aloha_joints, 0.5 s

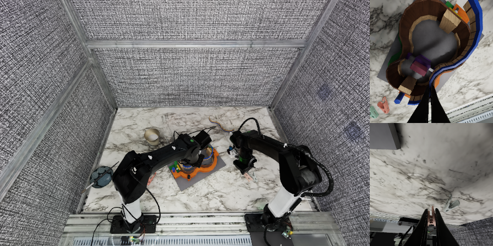R joints 18 100 64 -68 4 -12, 226 -237 49, -23 -14 -96, 51 -86 0, 12. L joints -48 103 80 -54 -3 -22, 257 27 101, 18 -12 -98, -45 -89 3, 3. Camera -127 75 880, 64 -1 -77, -1 -100 0
[-0.846, 1.798, 1.389, -0.949, -0.053, -0.378, 0.03, 0.321, 1.754, 1.110, -1.189, 0.061, -0.212, 0.13]

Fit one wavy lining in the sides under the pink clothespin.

[-0.846, 1.798, 1.389, -0.952, -0.053, -0.378, 0.00, 0.262, 1.780, 1.157, -1.182, -0.079, -0.409, 0.00]
